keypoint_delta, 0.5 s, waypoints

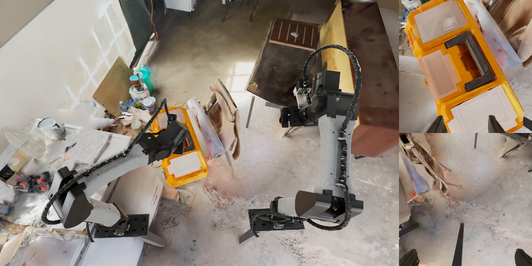R 320 616 429, 0 90 44, 100 -1 3, 93. L -124 754 426, 5 79 61, 99 2 -11, 43. Camera 926, -2 85 53, 100 3 0

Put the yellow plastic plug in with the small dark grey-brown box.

done
